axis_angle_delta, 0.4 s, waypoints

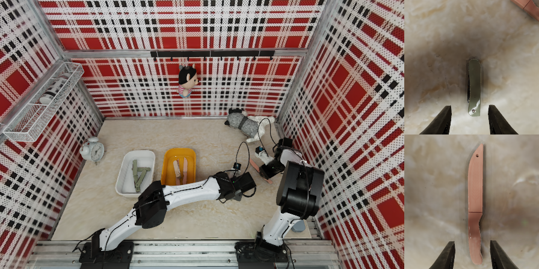R 339 -386 49, 23 14 -96, 51 -86 0, 42. L 244 -205 68, 44 -19 -88, -37 -93 2, 42. Camera -120 -73 902, 64 0 -77, 0 -100 0

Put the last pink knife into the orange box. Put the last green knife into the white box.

right position: 1.1 -0.1 0.7; rotation: 0.64 -0.71 0.28 3.8; gripper: 4.2
left position: -0.9 -0.4 -1.4; rotation: 0.96 0.26 -0.08 2.2; gripper: 4.3
